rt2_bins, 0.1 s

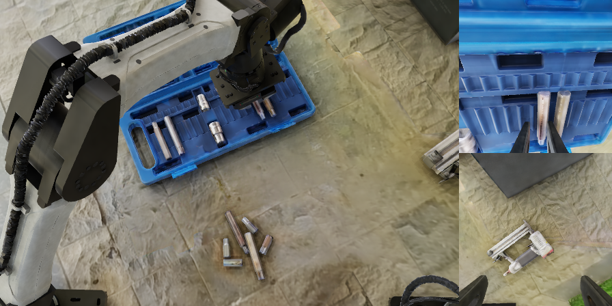R 277 -482 322, 48 -2 -87, -3 -100 1, 94. L 349 -8 40, 4 -11 -99, 42 -90 11, 18. Camera -1 -2 716, 35 4 -94, 2 -100 -4

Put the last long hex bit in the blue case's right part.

0 128 128 128 128 128 128 0 122 127 141 128 127 128 211
